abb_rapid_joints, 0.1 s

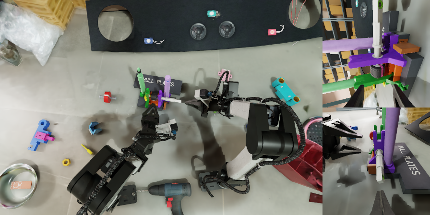R joints -13 108 43 -3 -74 -66, 333 -139 72, 31 92 -25, 95 -33 -3, 0. L joints -44 104 19 68 -26 83, 323 15 86, 92 -29 -26, -25 8 -97, 43. Camera 87 17 829, 30 -5 -95, -15 -99 0
T_ROB_R: MoveAbsJ [-12.6,108.5,43.0,-2.7,-74.2,-65.7], vmax, fine, tool0;
T_ROB_R: g_MoveTo 0.0;
T_ROB_L: MoveAbsJ [-44.3,103.6,19.3,67.5,-25.7,82.7], vmax, fine, tool0;
T_ROB_L: g_MoveTo 42.7;

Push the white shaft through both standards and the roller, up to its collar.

T_ROB_R: MoveAbsJ [-12.0,108.5,42.7,0.1,-73.7,-63.7], vmax, fine, tool0;
T_ROB_L: g_MoveTo 42.8;
